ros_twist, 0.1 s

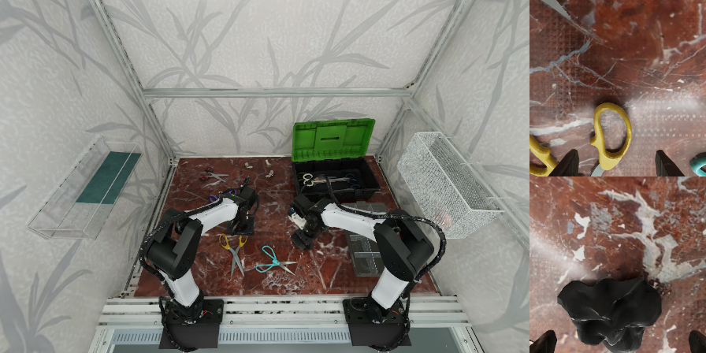R 251 -104 39, 8 5 -100, 62 -79 1, 92. L 274 151 42, 7 -4 -100, -6 -100 4, 53. Camera -111 52 879, 63 1 -77, 0 -100 -1

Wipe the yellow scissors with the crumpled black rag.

right_twist: {linear: {x: -0.004, y: -0.004, z: -0.062}, angular: {x: -0.09, y: 0.17, z: 0.00}}
right_gripper: {position: 0.093}
left_twist: {linear: {x: 0.015, y: -0.006, z: -0.058}, angular: {x: 0.09, y: 0.14, z: 0.01}}
left_gripper: {position: 0.054}
